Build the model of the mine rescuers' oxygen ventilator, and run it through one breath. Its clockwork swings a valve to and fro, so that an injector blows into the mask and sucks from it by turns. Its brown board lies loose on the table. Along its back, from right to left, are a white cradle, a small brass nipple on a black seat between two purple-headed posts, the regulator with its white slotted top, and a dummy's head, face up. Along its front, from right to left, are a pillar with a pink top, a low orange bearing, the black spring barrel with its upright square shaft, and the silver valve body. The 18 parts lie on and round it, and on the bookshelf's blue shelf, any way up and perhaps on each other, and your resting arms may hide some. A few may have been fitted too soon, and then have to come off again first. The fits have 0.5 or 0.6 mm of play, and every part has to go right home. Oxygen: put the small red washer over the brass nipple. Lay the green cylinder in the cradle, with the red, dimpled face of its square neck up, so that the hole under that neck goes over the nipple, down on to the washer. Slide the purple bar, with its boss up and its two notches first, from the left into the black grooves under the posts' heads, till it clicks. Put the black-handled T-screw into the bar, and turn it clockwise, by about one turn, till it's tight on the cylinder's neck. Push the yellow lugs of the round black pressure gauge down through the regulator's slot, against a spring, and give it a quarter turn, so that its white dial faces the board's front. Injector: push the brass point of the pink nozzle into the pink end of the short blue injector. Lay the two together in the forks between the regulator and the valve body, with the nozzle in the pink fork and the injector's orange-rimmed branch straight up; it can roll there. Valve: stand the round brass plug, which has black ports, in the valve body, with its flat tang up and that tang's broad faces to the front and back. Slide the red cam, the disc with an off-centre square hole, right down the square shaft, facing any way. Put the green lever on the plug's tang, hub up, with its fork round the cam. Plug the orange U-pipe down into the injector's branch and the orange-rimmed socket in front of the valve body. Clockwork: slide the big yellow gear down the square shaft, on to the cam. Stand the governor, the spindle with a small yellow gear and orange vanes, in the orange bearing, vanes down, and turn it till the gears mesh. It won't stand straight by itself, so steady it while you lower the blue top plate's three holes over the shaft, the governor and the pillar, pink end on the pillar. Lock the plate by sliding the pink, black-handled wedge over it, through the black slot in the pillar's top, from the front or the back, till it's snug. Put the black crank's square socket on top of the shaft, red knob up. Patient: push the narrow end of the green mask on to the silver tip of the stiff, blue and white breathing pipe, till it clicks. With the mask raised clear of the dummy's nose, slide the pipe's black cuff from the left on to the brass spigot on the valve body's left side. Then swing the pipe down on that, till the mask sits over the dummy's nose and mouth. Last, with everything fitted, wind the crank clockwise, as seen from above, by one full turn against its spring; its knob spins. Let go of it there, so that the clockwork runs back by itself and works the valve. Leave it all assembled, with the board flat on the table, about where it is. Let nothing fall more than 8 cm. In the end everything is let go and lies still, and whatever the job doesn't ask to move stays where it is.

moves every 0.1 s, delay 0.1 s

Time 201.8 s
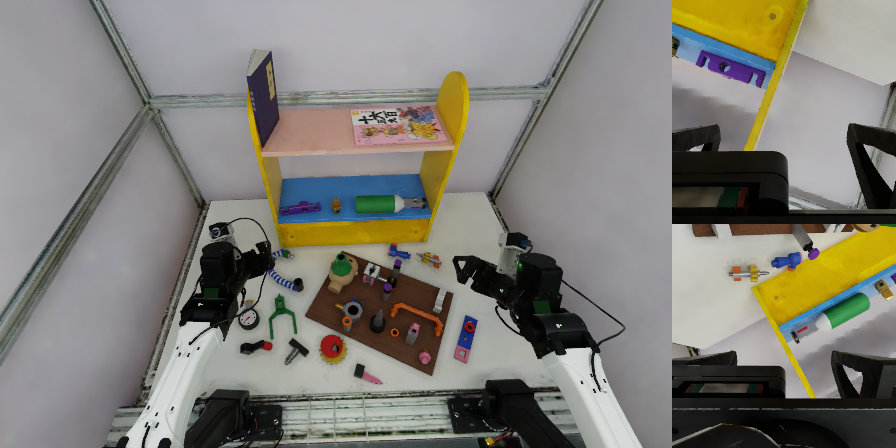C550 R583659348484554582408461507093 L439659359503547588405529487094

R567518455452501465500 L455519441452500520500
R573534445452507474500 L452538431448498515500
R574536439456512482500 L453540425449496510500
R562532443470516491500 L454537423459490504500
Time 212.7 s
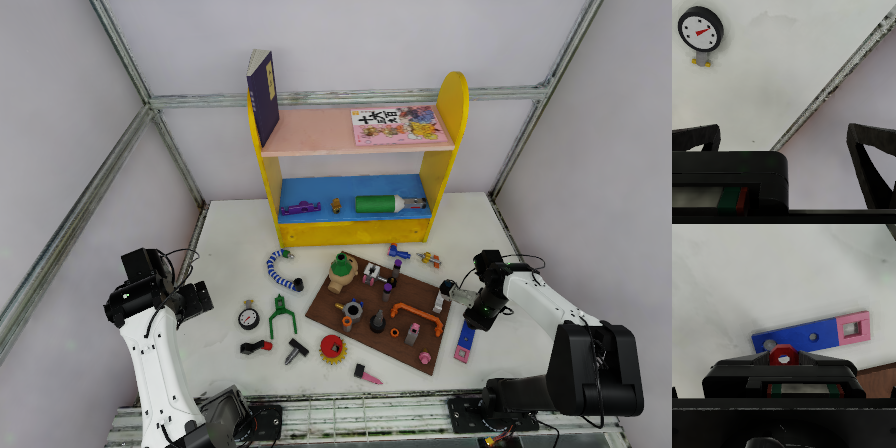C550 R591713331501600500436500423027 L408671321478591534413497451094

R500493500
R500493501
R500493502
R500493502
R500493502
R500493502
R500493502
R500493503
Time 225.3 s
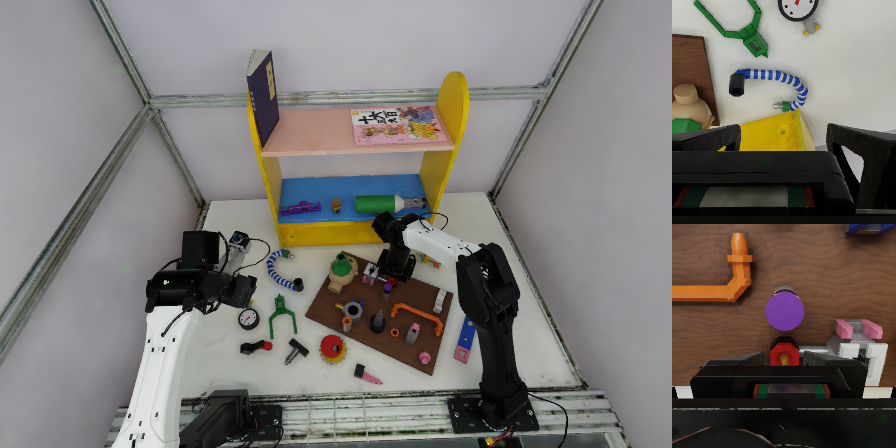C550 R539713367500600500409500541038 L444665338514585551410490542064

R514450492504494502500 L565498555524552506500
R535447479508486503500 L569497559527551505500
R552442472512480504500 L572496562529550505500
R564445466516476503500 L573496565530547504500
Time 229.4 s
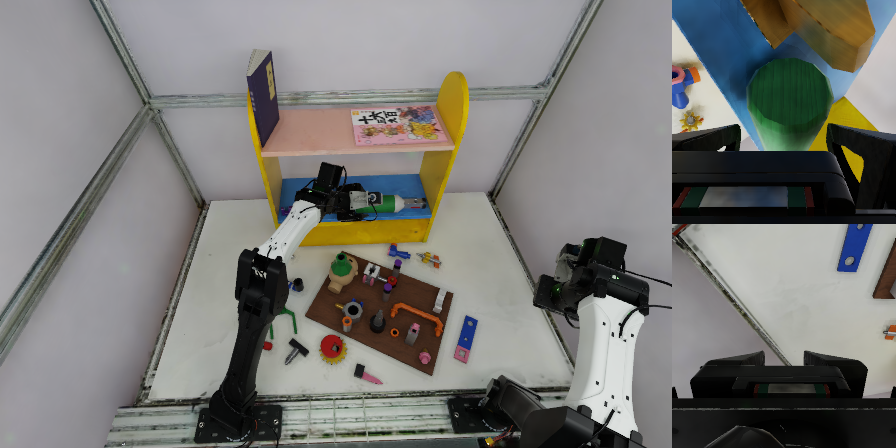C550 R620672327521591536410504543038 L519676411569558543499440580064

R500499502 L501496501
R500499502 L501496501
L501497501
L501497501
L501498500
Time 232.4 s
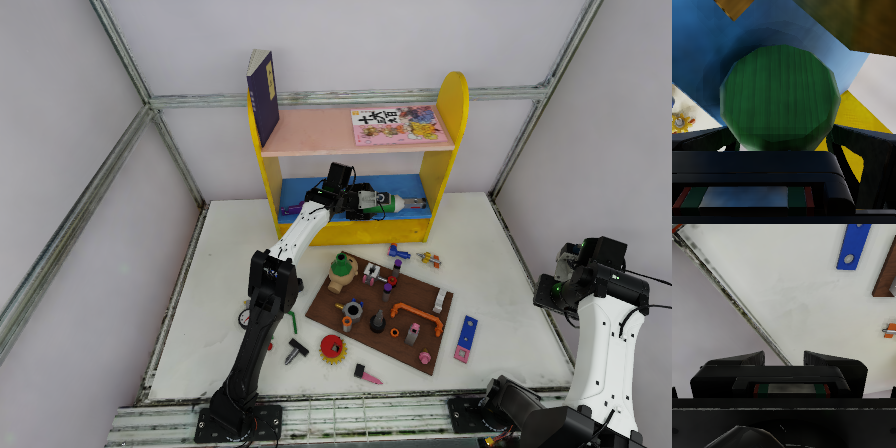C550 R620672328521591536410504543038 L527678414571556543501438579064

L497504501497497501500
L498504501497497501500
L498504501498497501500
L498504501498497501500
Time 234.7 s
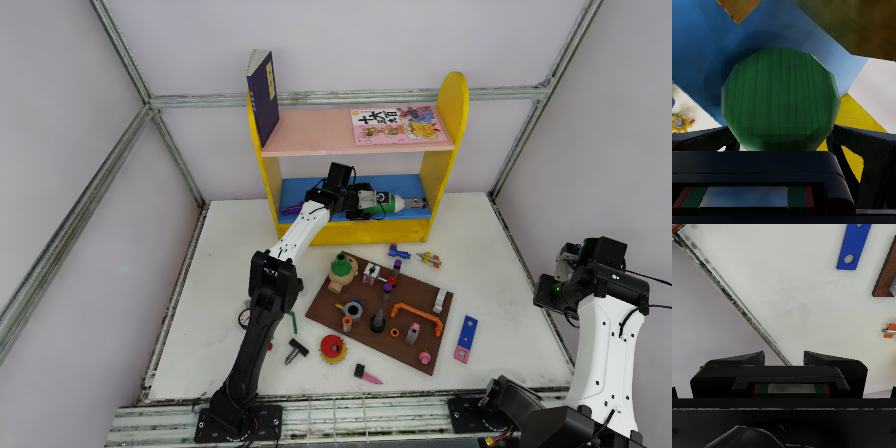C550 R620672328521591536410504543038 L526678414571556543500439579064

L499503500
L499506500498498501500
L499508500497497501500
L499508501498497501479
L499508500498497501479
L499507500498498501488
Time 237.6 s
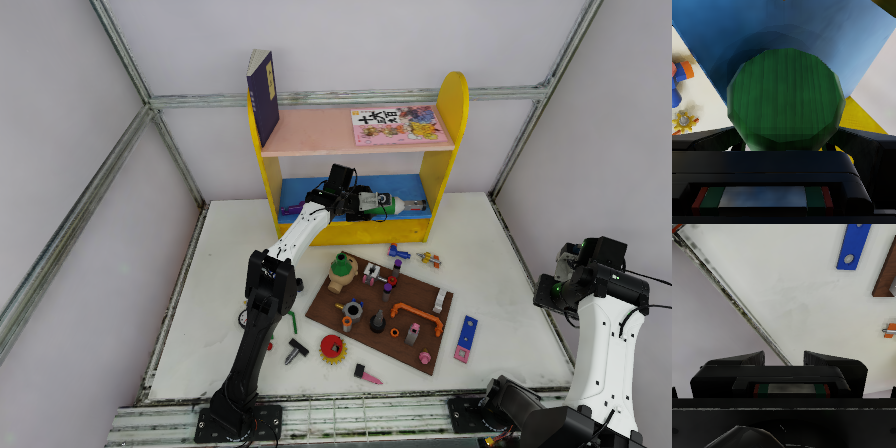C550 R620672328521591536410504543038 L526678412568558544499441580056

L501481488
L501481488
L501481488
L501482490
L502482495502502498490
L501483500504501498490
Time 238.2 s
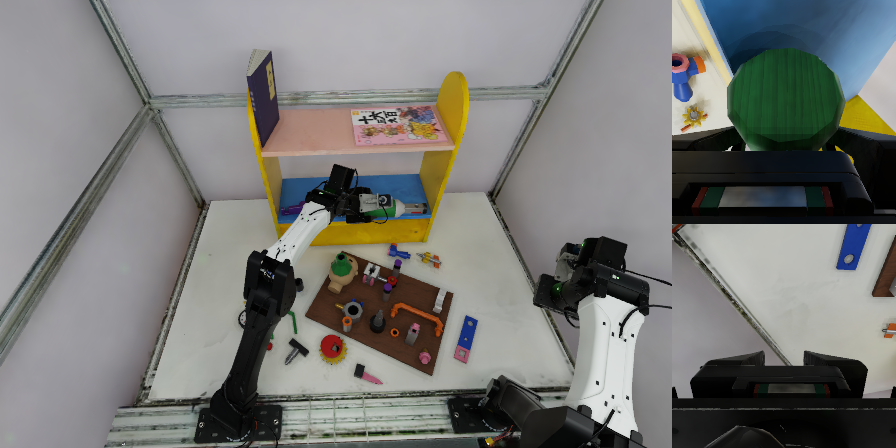C550 R620672328521591536410504543038 L526678408568561541501444583056

L500483503505501497490
L500483504505501497490
L500483504505501497490
L501483504505501497490
L501483504505501497490
L501483505505501497490
L501483504505501497490
L501483504505501497490
L501483505505501497490
L501483504505501497490
L501483504505501497490
L501483504505501497490
L501483504505501497490
L501483504505501497490
L499480498504501496490
L498477492502502496490
L495479476492497490490
L493481464484493484490
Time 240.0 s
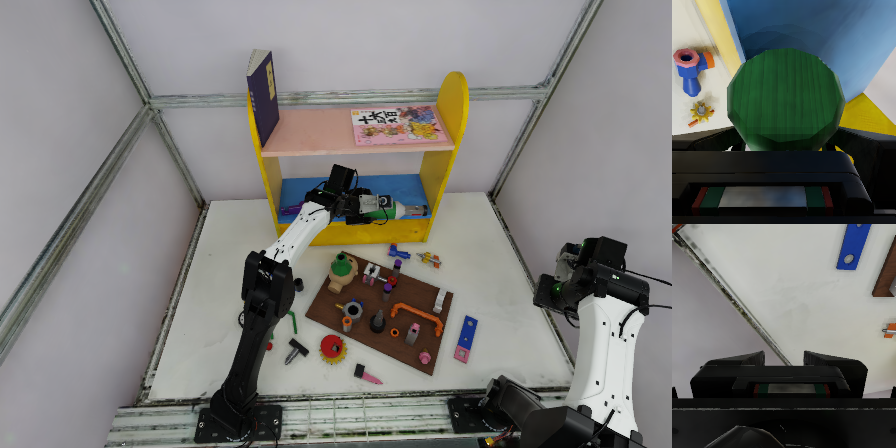C550 R620672328521591536410504543038 L525676405568562539500446584056

L492487457474486478490
L495487461471481473490
L498487467469477470490
L499490470467474469490
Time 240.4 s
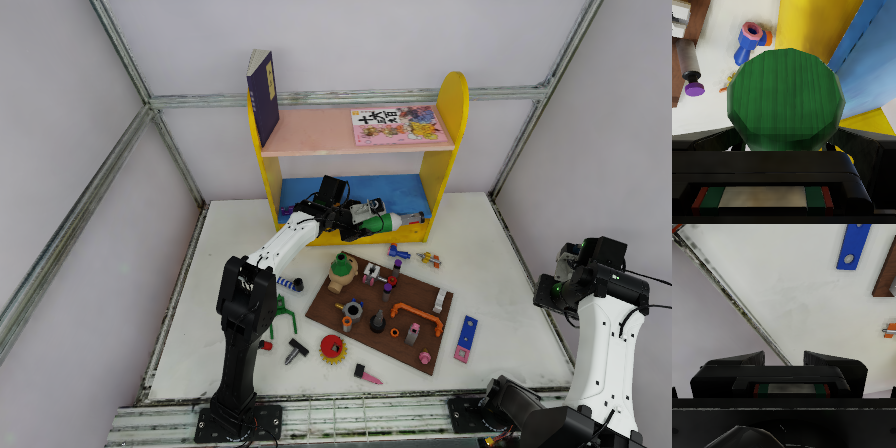C550 R620672328521591536410504543038 L520677387572562532478476595056

R490490503502501505540 L500490473466473469490
R480480507504501510540 L501490475466473469490
R453478515507500522528 L503489477467474468490
R430484519508500534507 L502490478467474468490
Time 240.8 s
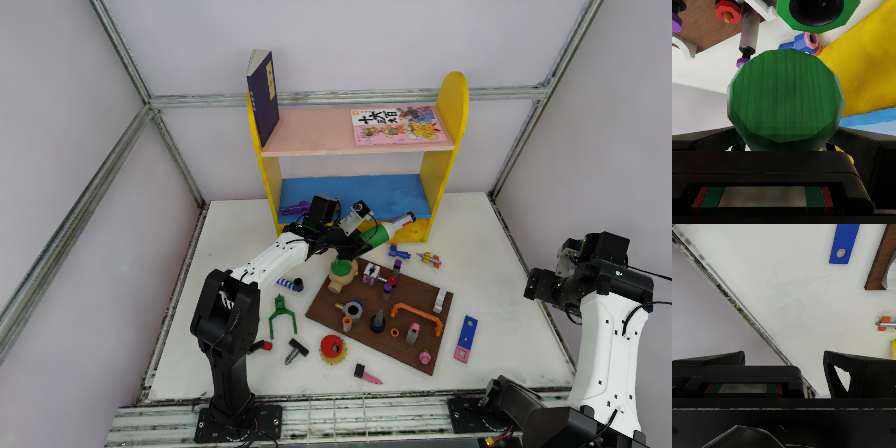C550 R616666331517590541410497543081 L517680374576556532450520584056

R412497520503499543500 L502490480467474468490
R408502520498499547500 L502490481467474468490
R407505521492498547500 L503489483467474467490
R408505522489498545500 L503489483467474467490
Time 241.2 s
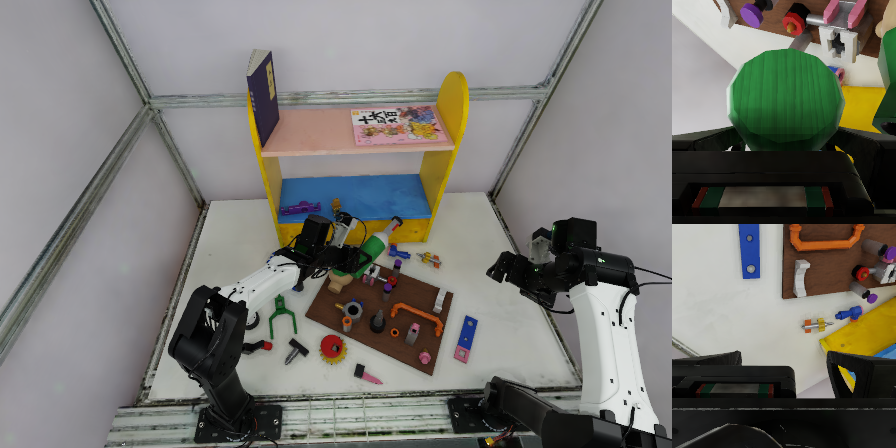C550 R589666338478588542415461536084 L515683363580550533440561553056

R409507523485497541500 L503489485467475466490
R410509524483496538500 L502490487468475465490
R411513523481494532500 L501490489469475464490
R413514523481492528500 L501490490469475464490
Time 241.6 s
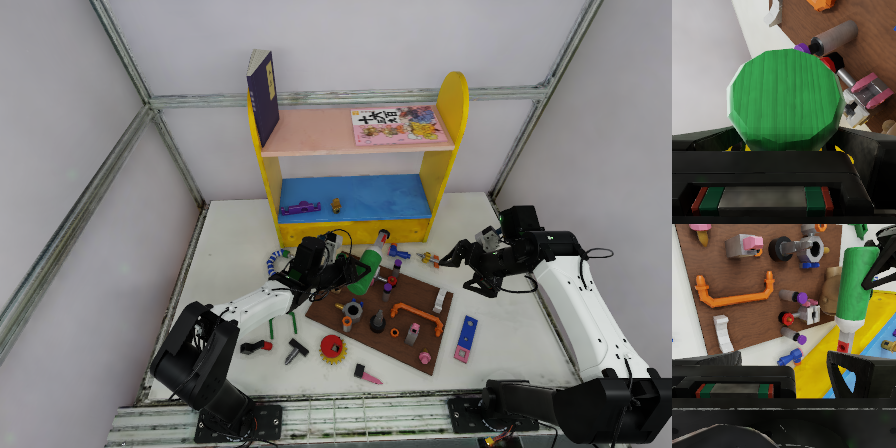C550 R561670345445580523430440539084 L514687352584541536453588509055

R414516521485488520500 L501489490471476462490
R416516522490485515500 L501487490473476460490
R428518517496487510500 L501488488483481464490
R441522512499491507500 L500487487493484468490
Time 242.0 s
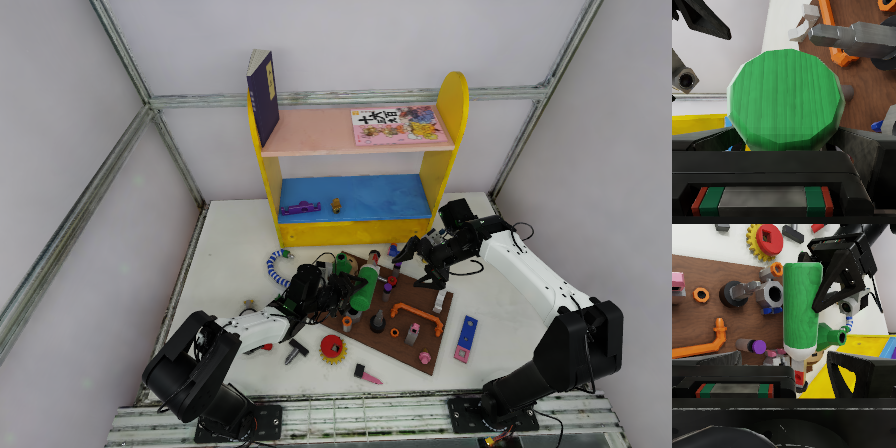C550 R534679351432573501432437537084 L514692342585532541481593468055

R462519506500496505500 L500480498502488476490
R474515505501499504500 L500479508505490483490
R487512502500501503500 L500480514507492489490
R493510500 L499484514507494492490
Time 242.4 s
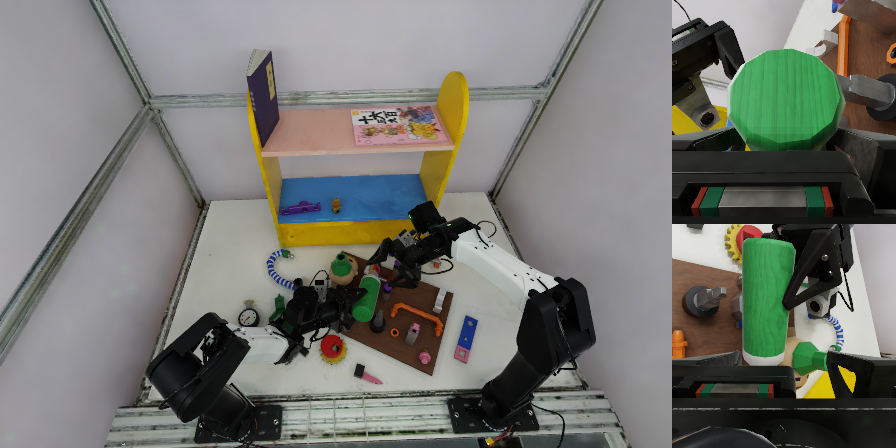C550 R524683353429571500433434534084 L515690338587520545497593465056

R496508499 L498490512506494495490
R498507498 L498493511505495496490
R499507497 L498495510505495497490
R499508496497499500500 L498495510505495497490
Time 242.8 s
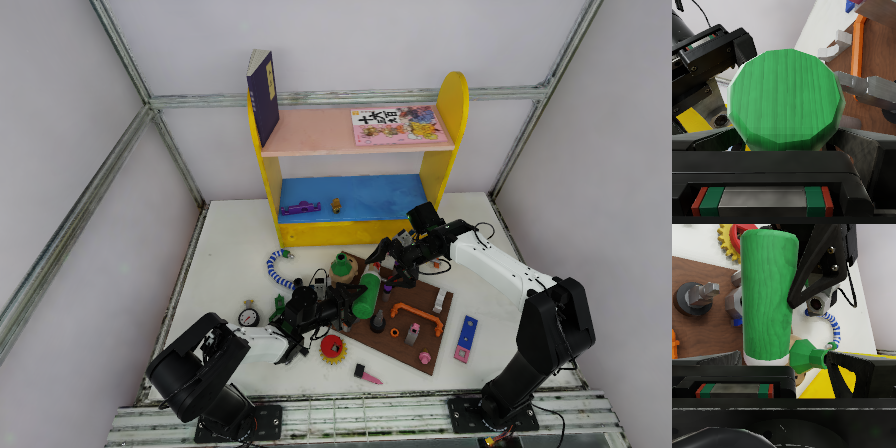C550 R523683353429570501434433534084 L516689339587518546499594465055

R499508496497499500500 L498495510505495497490
R499508496497499500500 L498495510505495497490
R499507496497499500500 L498495511505495497490
R499507496497499500500 L498495510506495497490
R499507496497499500500 L498495510506495497490
R499507496497499500500 L498495510506495497490
R499507496 L498495511505495497490
R500506496 L498496510505495497490
R500505496 L498495509505496497490
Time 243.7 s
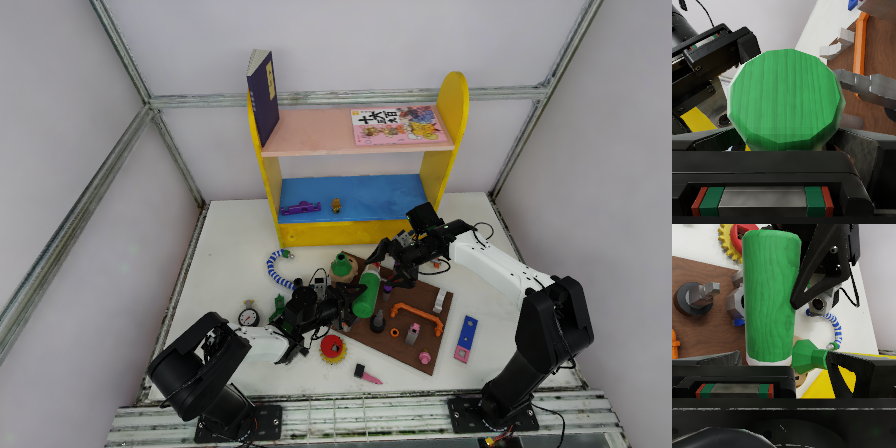C550 R523684353429570500434433535084 L515689340586518547500594465055

R500503496 L499493507505497497490
R500502497 L499493507505497497490
R500502497 L499494506505497497490
R500502497 L499494506505497497490
R500502497 L499494506505497497490
R500502497 L499494506505497497490
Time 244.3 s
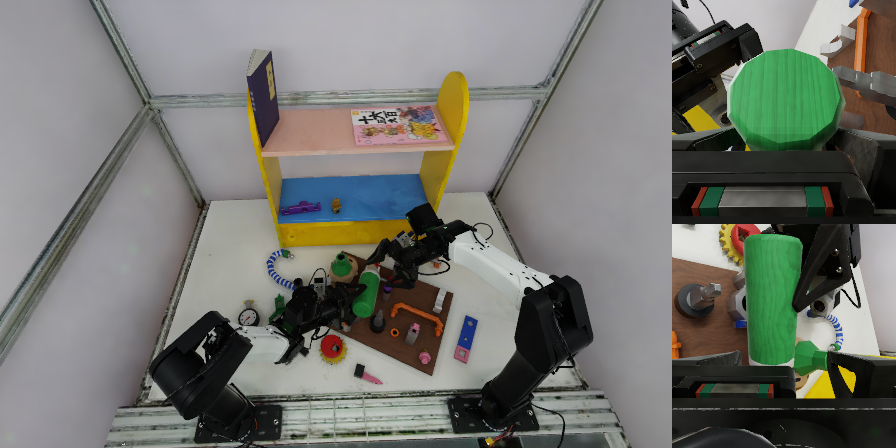C550 R523684353429570500434433535084 L515689340586517548500594466055

R500502497 L498494507505497497490
R500502497 L499494506504498498490
R500501498 L499493504504498498490
L499493504504498498490
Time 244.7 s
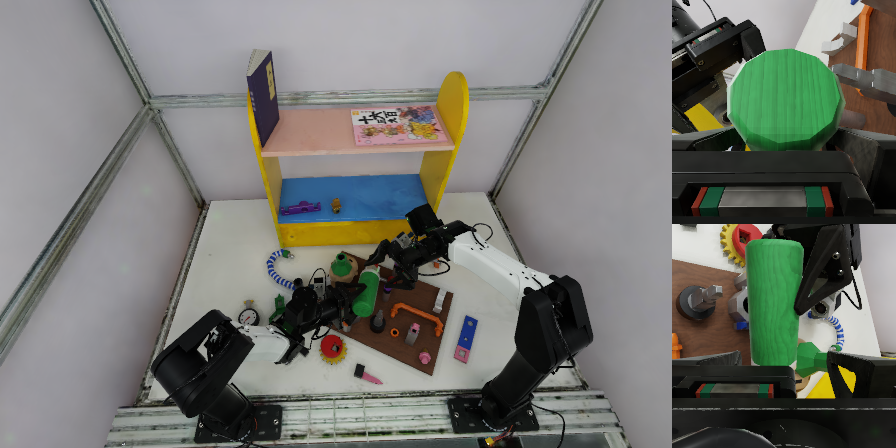C550 R523685352429570499434434535084 L515689340586517548501594466055

L499493504504498498490
L499493504504499498490
L499493504504499498490
L500494504504499498490
L500494503504499498490
L500494504504499498490
L499495503503499498490
L499496503503499498490
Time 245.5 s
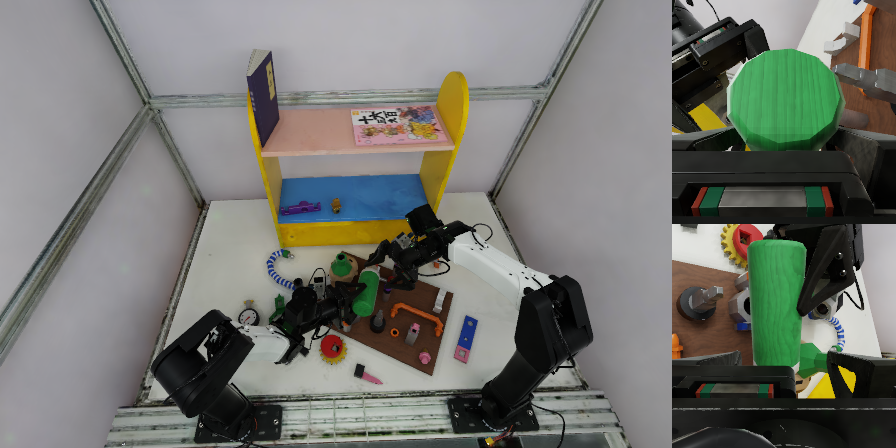C550 R523685352429570499434434535084 L515688341586516549501594467055

L499496503503499498490
R499502499 L499496503503499498490
R497505499500500501500 L499497503503499499490
R496507499 L499497503
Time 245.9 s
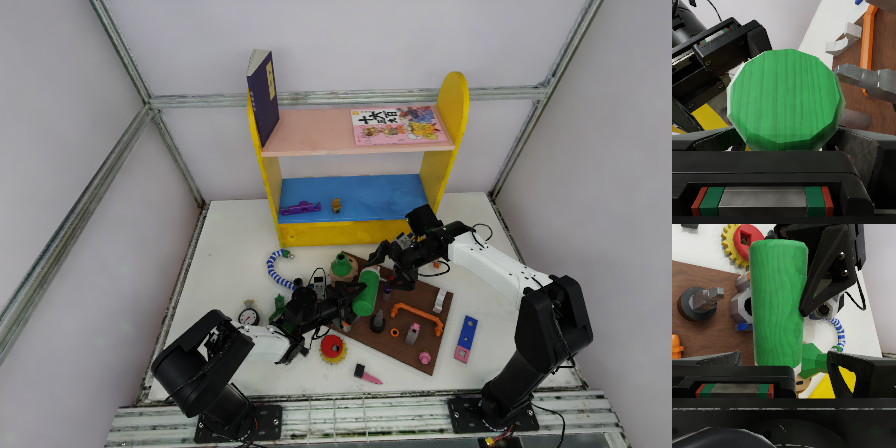C550 R523686351429570498434434536084 L515688341586515549502595468055

R494506500500500502500 L499497503
R493504502500500503500 L499497503
R493504502500500503500 L499497503
R493506502500501503500 L499497503
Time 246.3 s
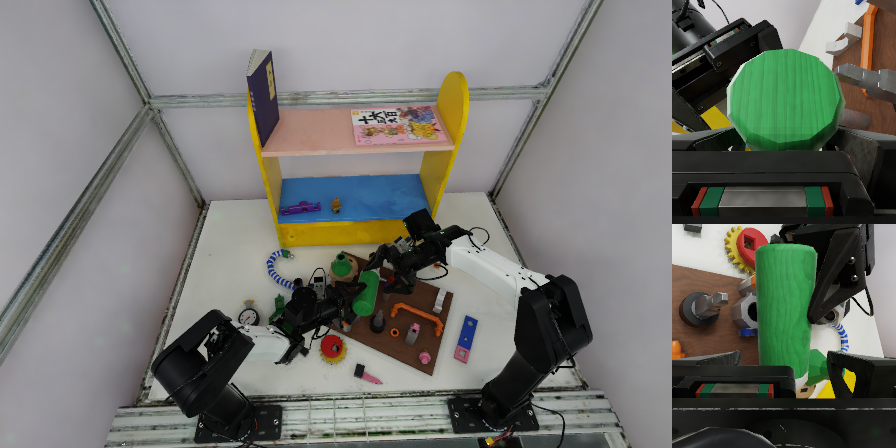C550 R521688350428569496434433535084 L515688341586515549502595468055

R494507502 L499497503
R493506503 L499497503
R492505505 L499498503
R491505505 L499499502
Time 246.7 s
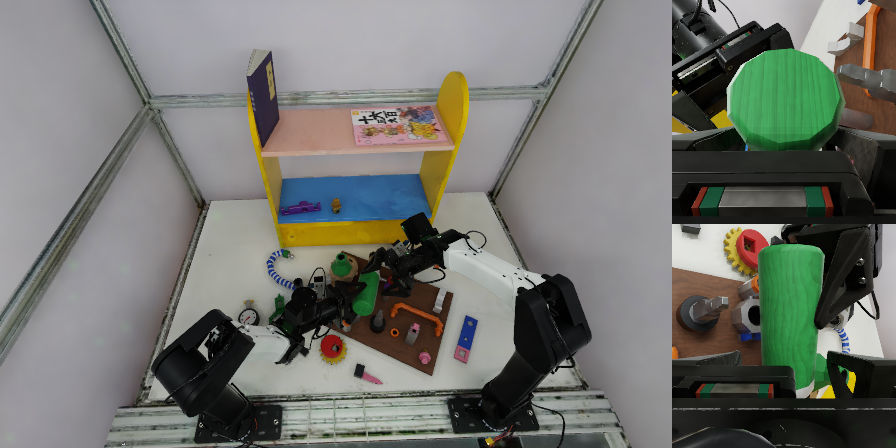C550 R520690350427568496435433535084 L515688341586514549502595469055

R491506505 L499499502
R492507505
R492507505
R494506505
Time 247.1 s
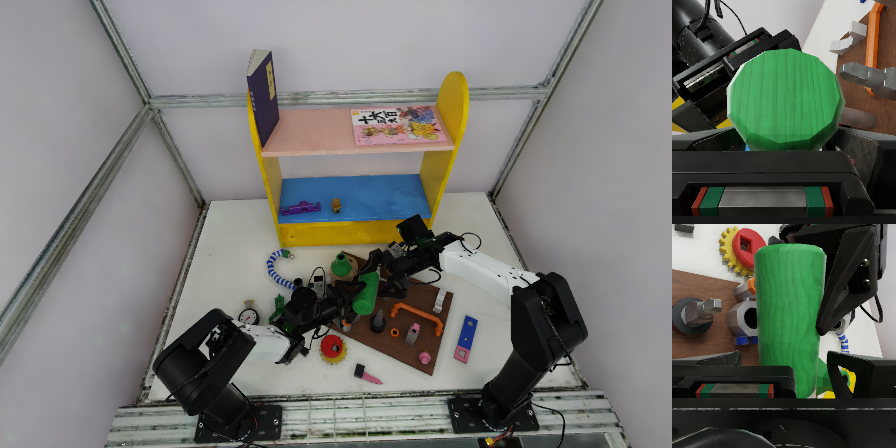C550 R517692349427568495435432535084 L515687341586514549503595469055

R496504505
R498502506
R499502506
R499502506
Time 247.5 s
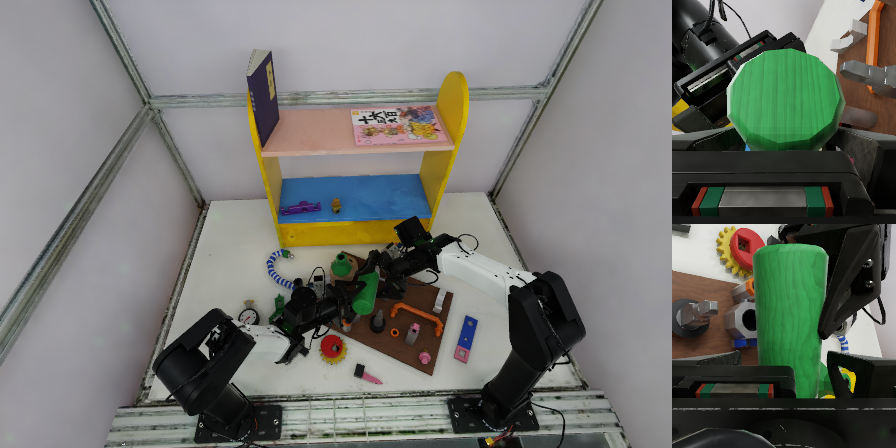C550 R516692349426567496436432535084 L515687341586513550503595470055

R500502505
R500502505
R500502505
R500502505
R500502505
R500502504
R500501504
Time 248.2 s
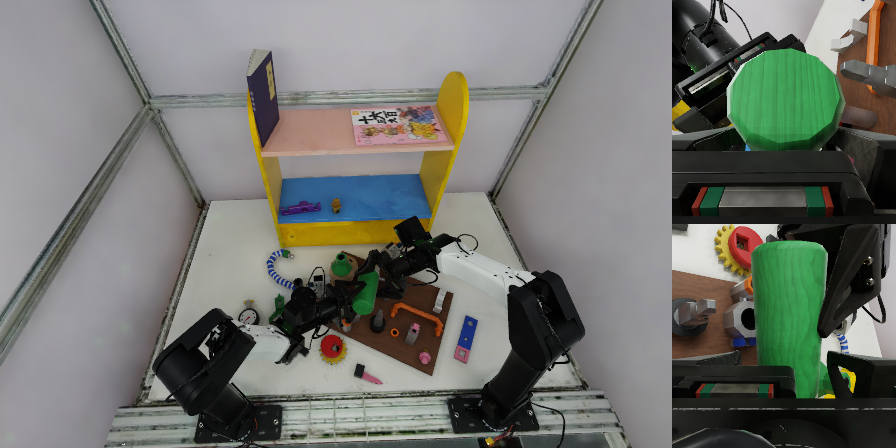C550 R516693350426567496436432536084 L515687341586513550503595470055

R501501503
R501501502
R501500502
R501501502
R501501502
R501501502
R501501502
R501501502
hold
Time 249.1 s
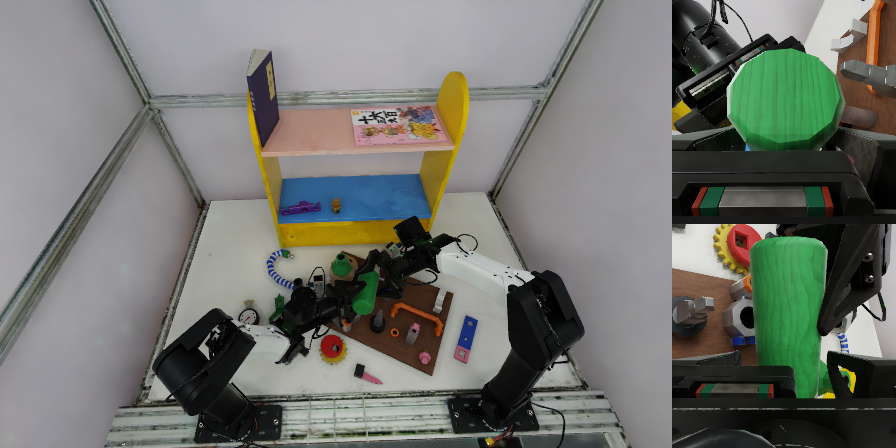C550 R516693350426568497436432536084 L515687341586513550503595470055

hold
hold
R499498503
R497496504502499500500
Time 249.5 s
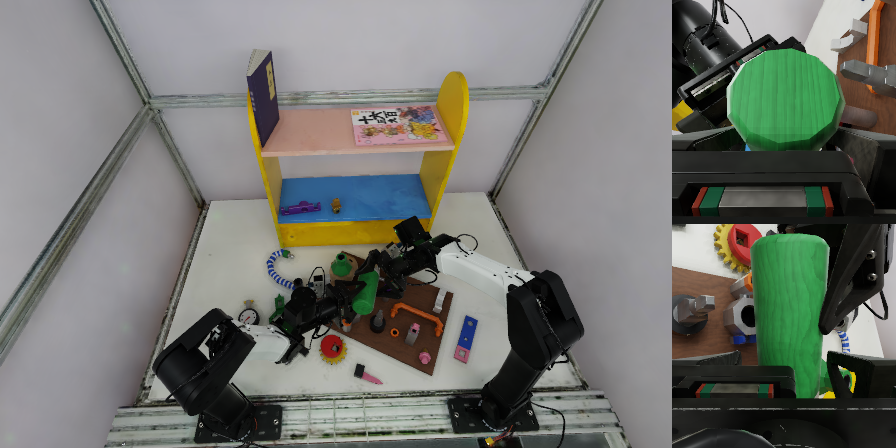C550 R516693350427568497436432536084 L515687341586513550503595470055

R497495505
R497493505503499500500
R497492505503499500460
R498493503503499500460
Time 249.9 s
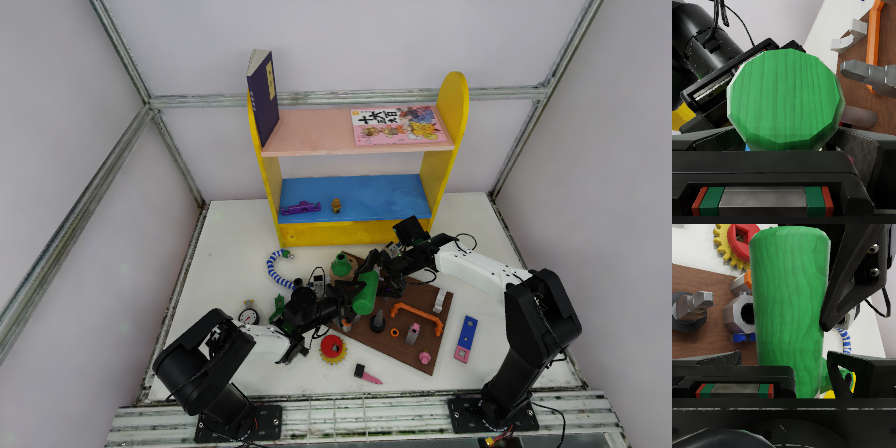C550 R516694351427569497435433536065 L515687341586513550503595470055

R498493502502498500476
R500496501501499499487
R500496501501499499487
R500496500501499499487
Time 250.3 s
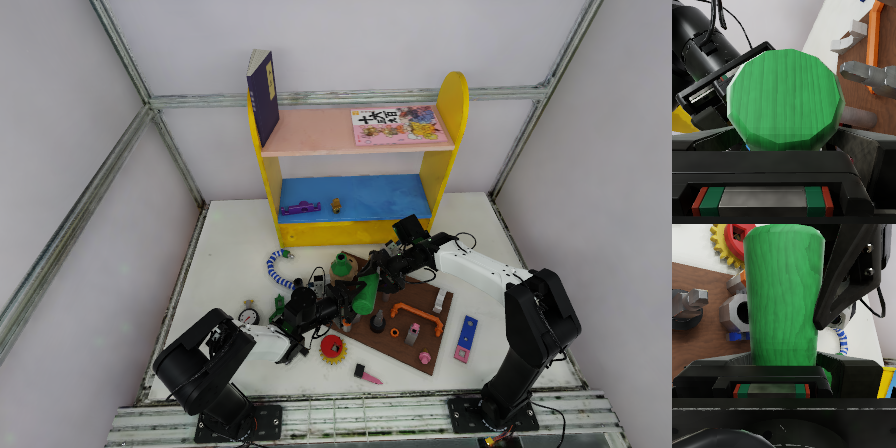C550 R516693352427568498436432535054 L515687341586513549503595470055

R500496500
R500496500
R500496499
R499496499
R499497499
R499497499
R499497499
R499497499
R499497499
R500497498
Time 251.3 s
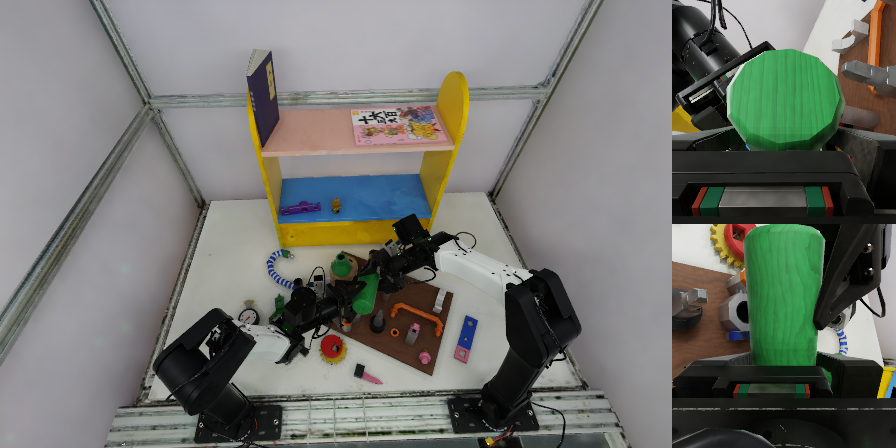C550 R516692352427568498435432534054 L515687341586513550503596471055

R500498498
R500499498 L500503499
R500499498 L500503499
R500499498 L500502499
R500499498 L500502499
R500499498 L500503499
R500499498 L500503499
R500499498 L500503499
R500499498 L500503499
L500503499
L500503499
L500503499
L500503499
L500503500
L500503499
L500503499
L500503500
L500503500
L500503499
L500503499
L500503499
L500503499499500500514
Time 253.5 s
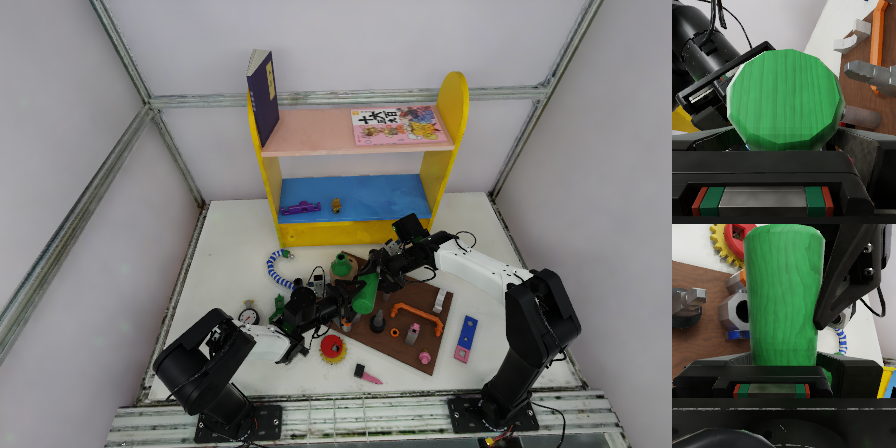C550 R516692352427569498435432534054 L515687341586512550503596471055

L500503499499500500514
L500502500499500500511
R499496503501501503490 L500503500
R499495504501501504490 L500503500
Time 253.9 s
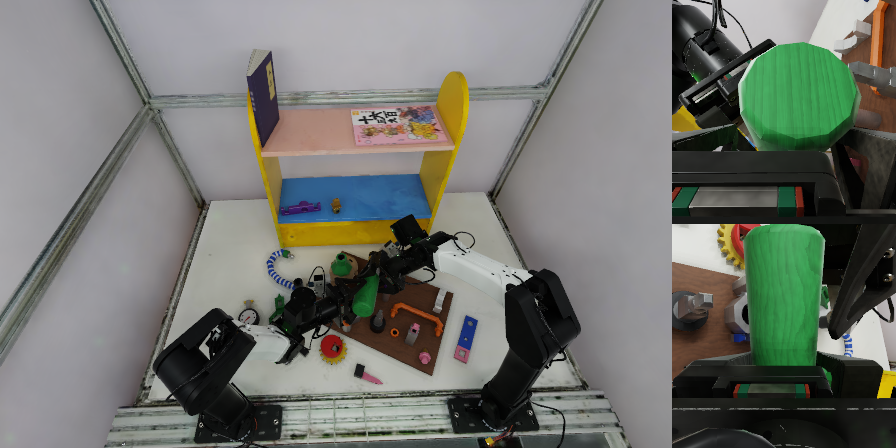C550 R516693351429571497433434533054 L515687341586512550503596471068

R499495504501501503490 L500503500
R499496504501501503490 L499503500
R499496504501501503490 L499503500
R499496504501501503490 L494502497
R499496504501501503490 L489502494
R499496503501501503490 L477500487
R499496504501501503490 L468499481
R504486504506497500490 L462498478501499506500
R509477506511493496490 L461501478502498512500
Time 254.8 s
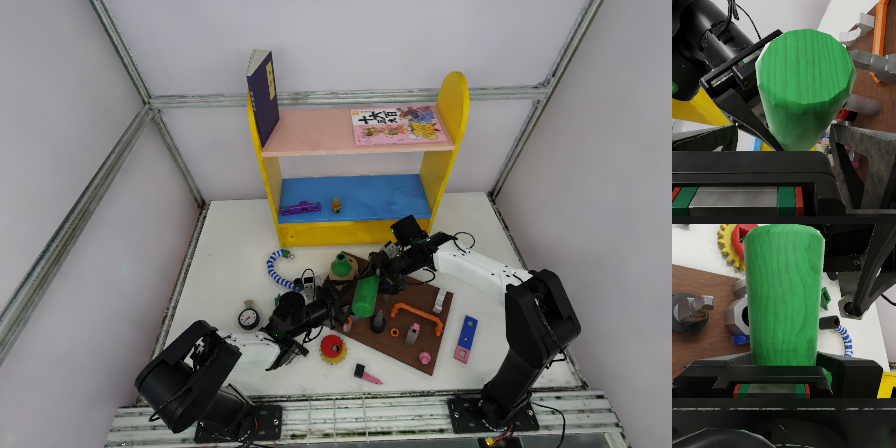C550 R516693350429571496432434533054 L506682339584508554507597475068

R518473507521484489490 L452508478504495528500
R525471511529477484490 L443520479504492541500
R533479510532470480490 L437531480502492552500
R539490508531466475490 L435538483498492560500
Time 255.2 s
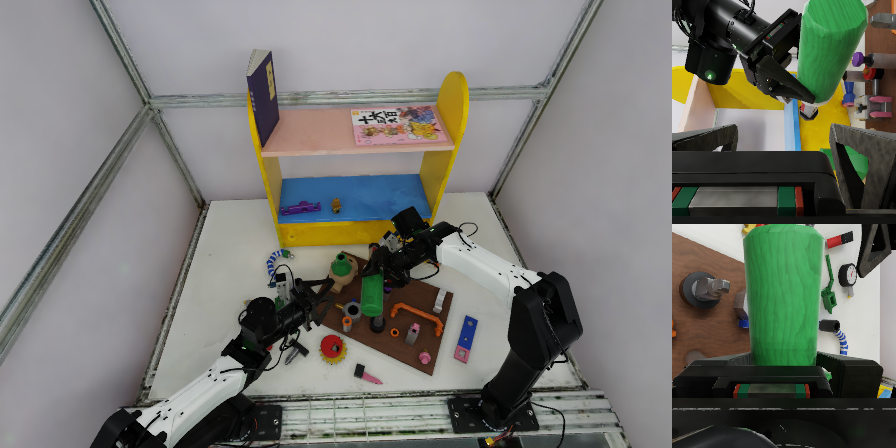C550 R520686351439579500421439504054 L490670334575511565490599495068

R543499507528463473490 L430540483494493565500
R544503507525460471490 L426539479492495568500
R545507508521458471490 L421538475487498569500
R545511510518457470490 L421536472482501567500
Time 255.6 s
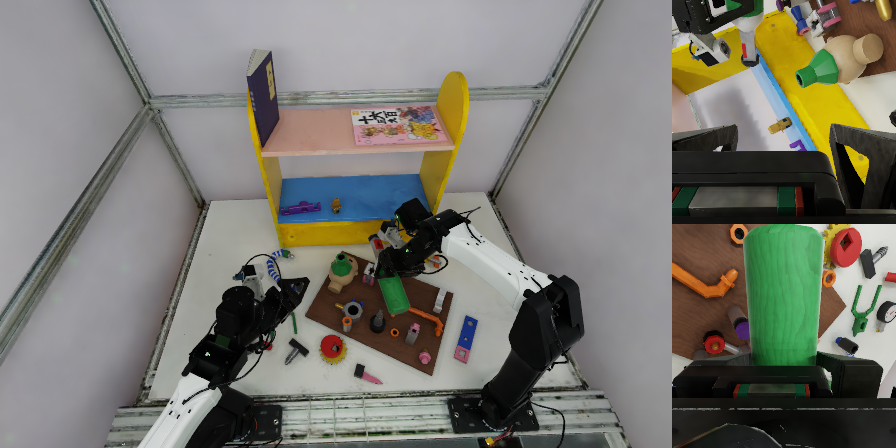C550 R531684352459591504416465458054 L470668334550541576440580497068

R547518510514455470490 L419533469475503563500
R549522510510455469490 L418530467469505559500
R555528510506455469490 L415524465464503551500
R560533512504456470490 L415518463461502543500
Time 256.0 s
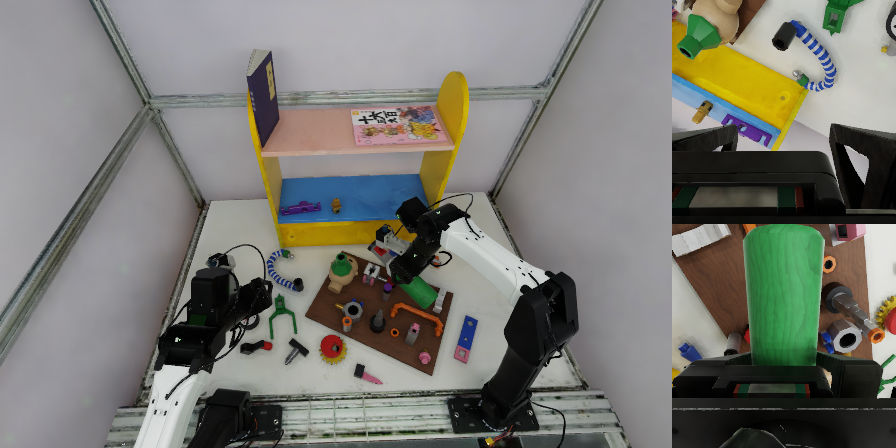C550 R543689354483599504439493421054 L443669332511572569407532481068

R555546511502471477490 L417514462463494528500
R547560507499485483490 L420510462467486517500
R530554506499494490490 L436510465476482507500
R515540510501498495490 L452509470483482501500
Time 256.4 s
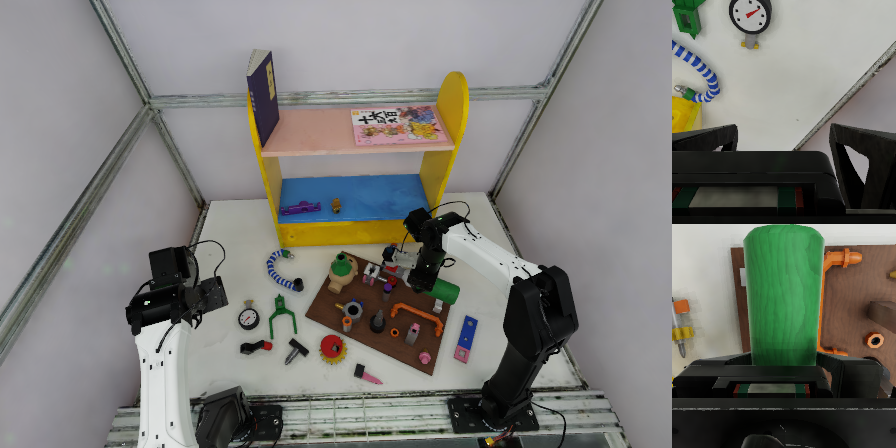C550 R557703353500600501459501409054 L413669327480587545409500458068

R506523513503500497490 L478508477489490498500
R504514511502501498490 L494508484492496496500
R506510507500502497490 L506508488493500496500
R508510503498502497490 L509508490493501495500
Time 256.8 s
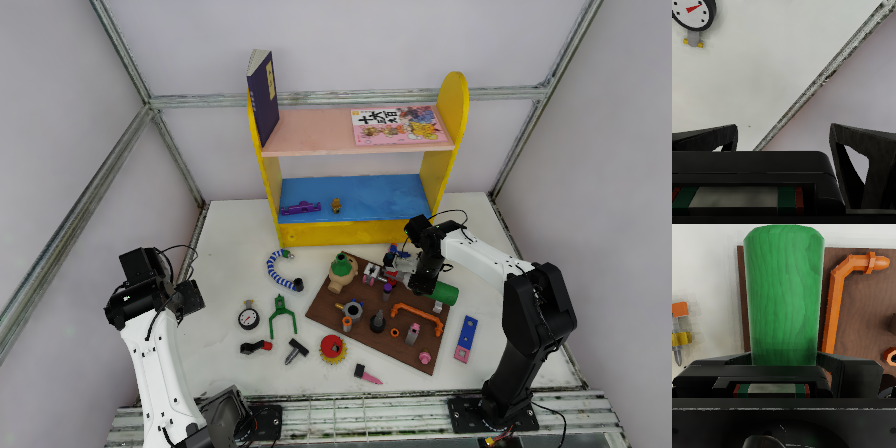C550 R556706357499600506461505408054 L406669324474588539414496450068

R508510501498503496490 L509507490494501495500
R508510501497503496490 L508507490494500495500
R509510500497503496490 L509507490494500495500
R509510500497503496490 L509507490494501495500
R508510500497503496490 L509507490494500495500
R508510500497503496490 L509508490494500495500
R508510500497503496490 L509507490494500494500
R508510500497503496490 L509507490494500494500
R508510500497503496490 L509507490494500494500
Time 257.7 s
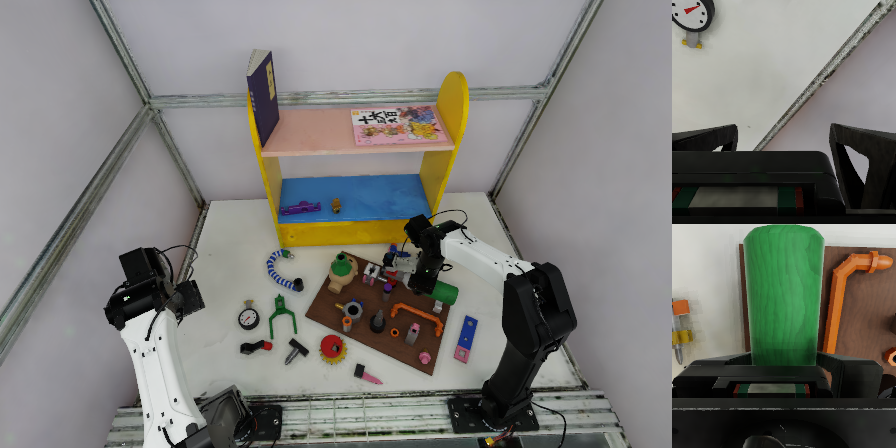C550 R557707357499600505461505408054 L405669323473588539414496450068

R508508501498503497490 L510507491494501494500
R506504501499503498490 L509507491494501494500
R504501501 L510507491494501495500
L510508491494501494500
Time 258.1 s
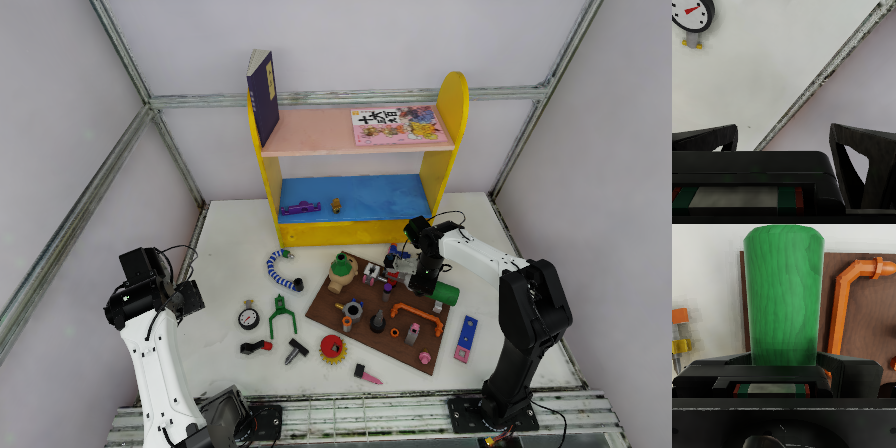C550 R558709357502600504460504408054 L405669323473588539413496450068

L510508491494500494500
L509508490494500494500
L509508491494500494500
L509508491494500494500
L510508491494500494500
L510508491494500494500
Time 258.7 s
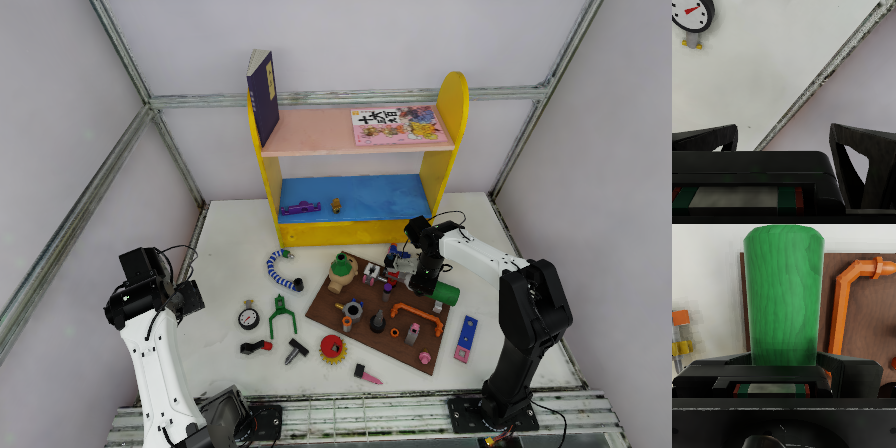C550 R558709357502600504459504409054 L405669323473588539413496450068

L509508491494500494500
L509508490494500494500
R500502499498500501490 L509508490494500494500
R500504499497500502490 L509508491494500494500
R500505499495500502490 L510508491494500494500
R499505498494499503490 L510508491494500494500
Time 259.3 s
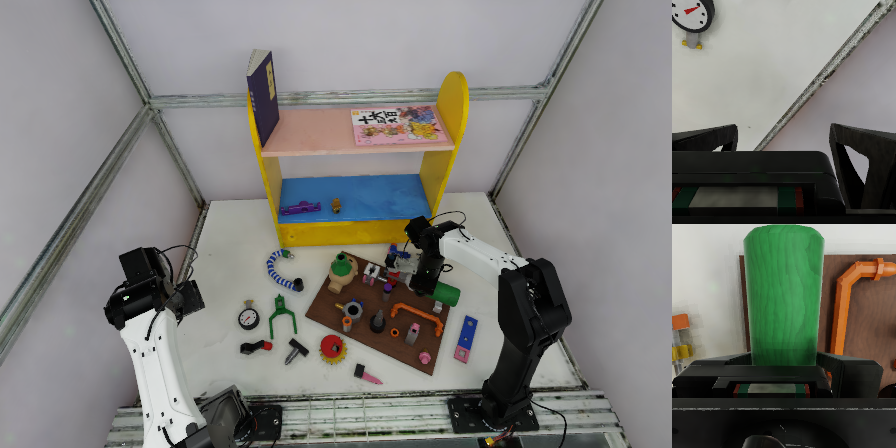C550 R560710357503600502458503409054 L405669323473588539413496450068

R496502498496499503490 L510508491494500494500
R495497499498498503490 L509508490494500494500
R494494500499498503490 L509508490494500494500
R495494500499498503490 L508507491495500495500
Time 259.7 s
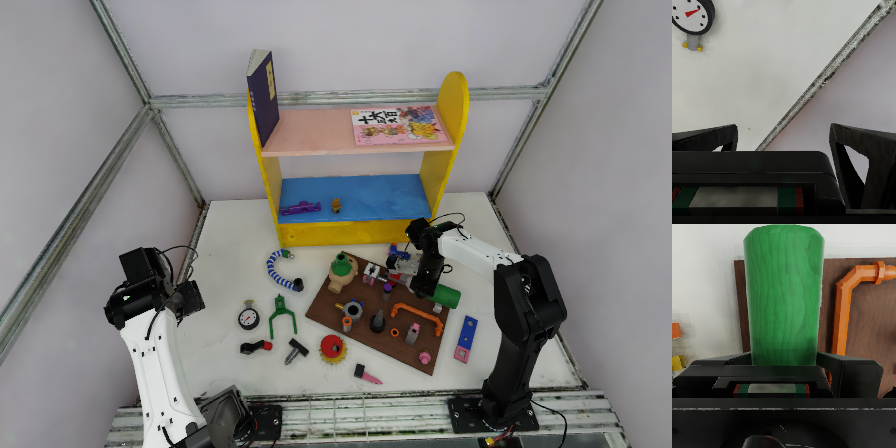C550 R560712357502600499457500410054 L406670323474589538413496450068

R495494500499498503490 L508506493496500495500
R495495500499498503490 L508505493496500496500
R495495500499498503490 L508505493496500496500
R496495500499498502490 L507505493496500496500
R496495500499498502490 L507505493496500496500
R496495500499498502490 L507505493496500496500
R496495500499498502490 L507505493496500496500
R496495500499498502490 L507505493496500496500
R496495500499498502490 L507505493496500496500
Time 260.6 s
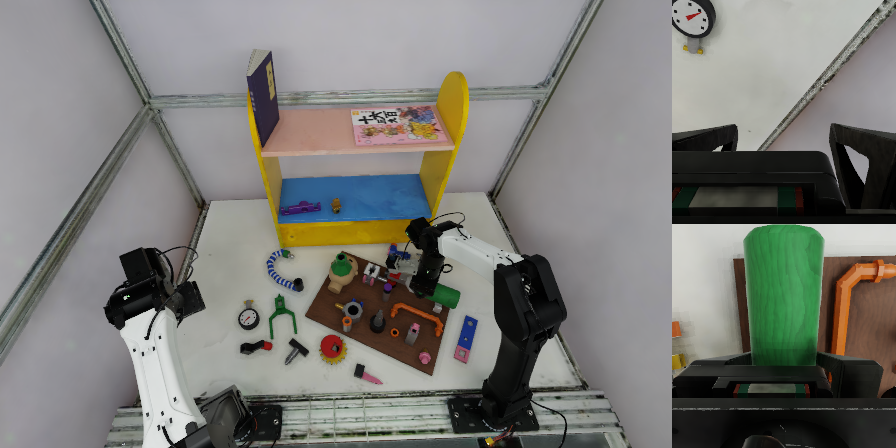C550 R560712357502600498457499410054 L406670322474589537413496450068

R496495499499498502490 L506504494497500496500
R496495499500498502490 L505503496498500497500
R496495499 L503502498
R497496499 L502501499
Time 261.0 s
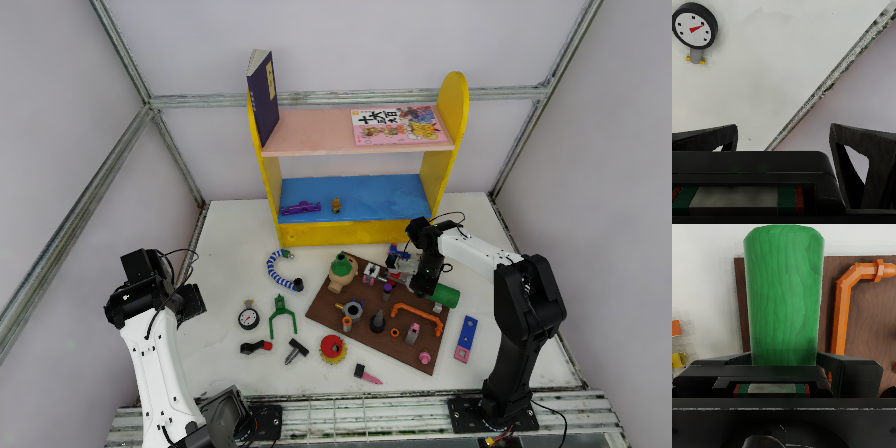C550 R560712357502600498457499410054 L407671321476591534413496450068

R497496499
R496496499
R496496499
R497496499
R497496499
R497496499
R497496499
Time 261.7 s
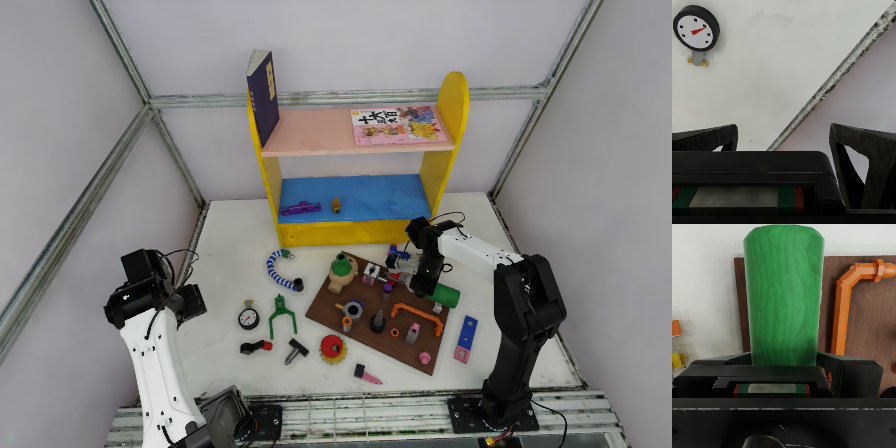C550 R560712357502600498457499410054 L407671321477591534413496451068

R497496499
R497496499
R497496500
R498496500
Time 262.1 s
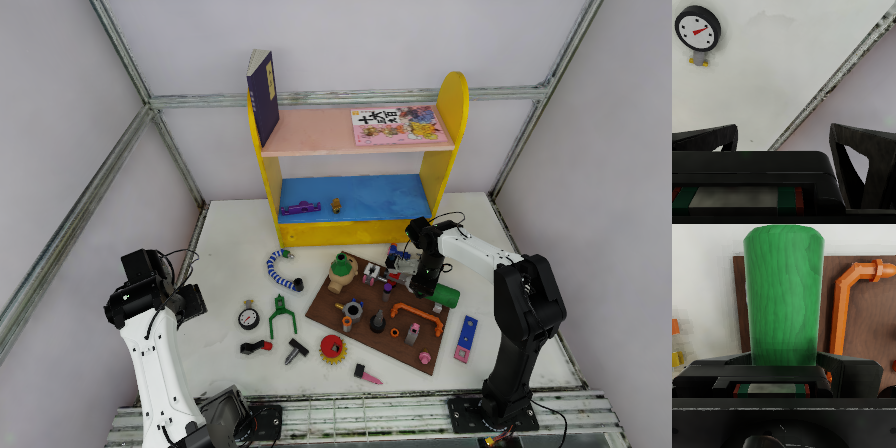C550 R559712356501600498458498409054 L407671321477591534413497451068

R498496501
R498497500
R499497501
R499497501
R499497501
R499497501
R499497501
R499497501
R498499501500500501490
R497500501499500502490
R497503501
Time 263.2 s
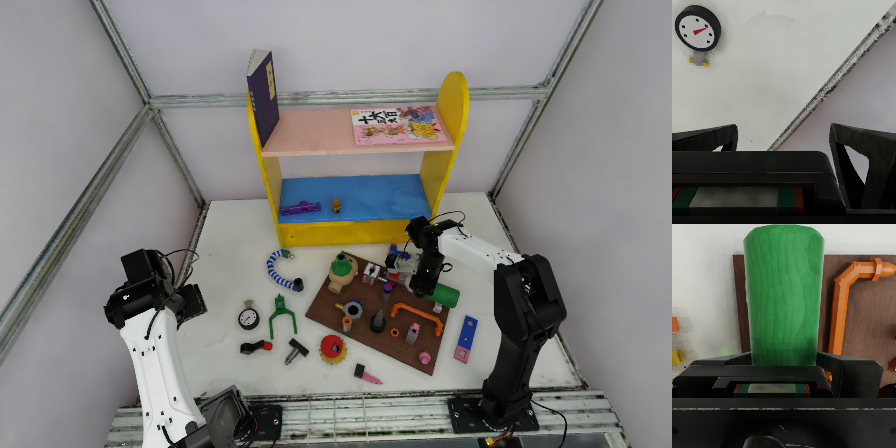C550 R559711357500600498458498409054 L407671321477591534413497450068

R498506500
R500510500
R500513500
R500514500
